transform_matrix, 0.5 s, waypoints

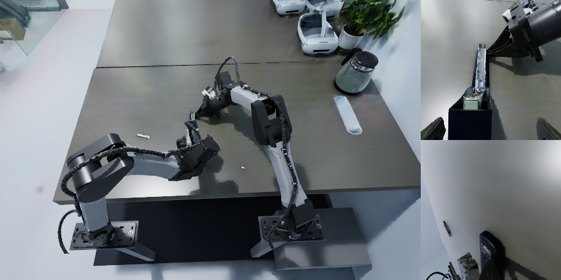R 481 2 20, -1 79 -61, 0 -61 -79, 0. L 324 5 77, 89 -2 -45, 1 -100 6, 86. Camera -150 -26 833, 52 -2 -85, -4 -100 1
right matrix: 1.000 -0.003 -0.005 0.481 0.003 -0.609 0.793 0.002 -0.006 -0.793 -0.609 0.020; gripper: 0.000
left matrix: 0.455 0.006 0.891 0.324 0.060 -0.998 -0.024 0.005 0.889 0.064 -0.454 0.077; gripper: 0.086

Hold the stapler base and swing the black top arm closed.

right matrix: 1.000 -0.018 -0.005 0.480 -0.007 -0.617 0.787 0.000 -0.017 -0.787 -0.617 0.015
left matrix: 0.479 0.019 0.878 0.316 0.008 -1.000 0.017 0.019 0.878 -0.001 -0.479 0.062
